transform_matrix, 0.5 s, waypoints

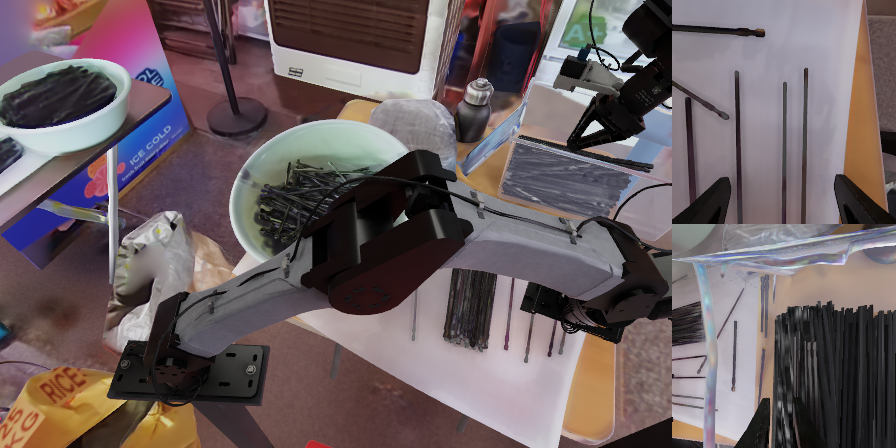R 363 -190 130, 1 52 -86, 88 -41 -24, 17. L 119 -140 22, 45 -22 -86, -39 -92 3, 76. Camera -185 172 574, 63 5 -78, 5 -100 -3
right matrix: 0.474 0.881 0.008 0.363 0.752 -0.410 0.516 -0.190 0.458 -0.238 -0.857 0.130; gripper: 0.017
left matrix: 0.800 -0.395 0.452 0.119 -0.326 -0.918 -0.224 -0.140 0.504 0.032 -0.863 0.022; gripper: 0.076

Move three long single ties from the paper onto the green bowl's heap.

right matrix: 0.433 0.898 0.077 0.341 0.742 -0.403 0.536 -0.209 0.513 -0.175 -0.841 0.212; gripper: 0.050
left matrix: 0.798 -0.402 0.449 0.120 -0.346 -0.915 -0.205 -0.132 0.494 0.008 -0.870 0.011
